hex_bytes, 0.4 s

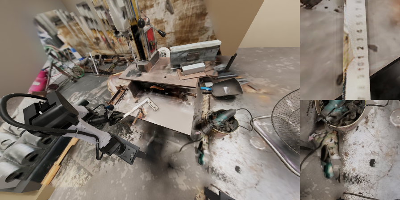R 420 249 49, 20 89 41, 91 -1 -42, 92. L -340 515 302, 67 58 47, 56 2 -83, 44. Camera 549, -16 77 62, 98 21 0

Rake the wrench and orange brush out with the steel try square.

8008008008008008000007527EA8617FD82F7ED87A
